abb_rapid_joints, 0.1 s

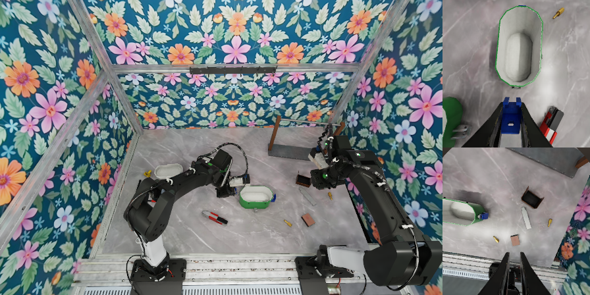R joints 0 73 72 -74 -4 -10, 253 -295 205, 25 5 -97, 18 -98 0, 17. L joints -36 102 70 -36 23 48, 282 18 91, 4 -50 -86, -100 -2 -3, 24. Camera -114 71 888, 63 0 -78, -2 -100 -1
T_ROB_R: MoveAbsJ [-0.4,72.7,72.4,-74.4,-3.6,-9.9], vmax, fine, tool0;
T_ROB_R: g_MoveTo 17.2;
T_ROB_L: MoveAbsJ [-35.8,102.0,69.8,-36.3,22.6,48.5], vmax, fine, tool0;
T_ROB_L: g_MoveTo 23.7;

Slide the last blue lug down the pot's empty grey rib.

T_ROB_L: MoveAbsJ [-36.7,104.5,73.2,-39.8,23.9,49.7], vmax, fine, tool0;
T_ROB_L: g_MoveTo 0.0;
